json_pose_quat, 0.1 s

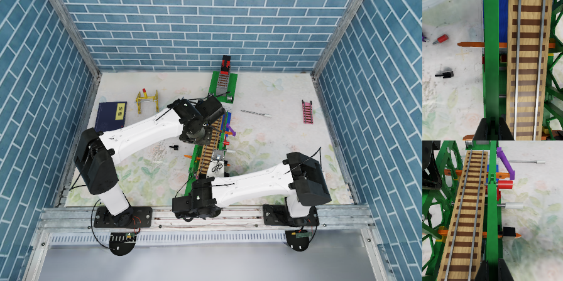R 124 -28 169, 81 -13 -57, -17 -98 -1, 11. L 246 37 170, 32 -6 -95, -19 -98 0, 12. Camera -171 13 890, 49 -3 -87, -1 -100 2
{"right": {"position": [0.124, -0.028, 0.169], "rotation": [0.035, 0.882, -0.080, 0.463], "gripper": 0.011}, "left": {"position": [0.246, 0.037, 0.170], "rotation": [0.014, 0.982, -0.096, 0.165], "gripper": 0.012}}

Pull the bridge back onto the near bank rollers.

{"right": {"rotation": [0.035, 0.882, -0.079, 0.464], "gripper": 0.000}, "left": {"position": [0.245, 0.034, 0.169], "rotation": [0.020, 0.981, -0.095, 0.166], "gripper": 0.000}}
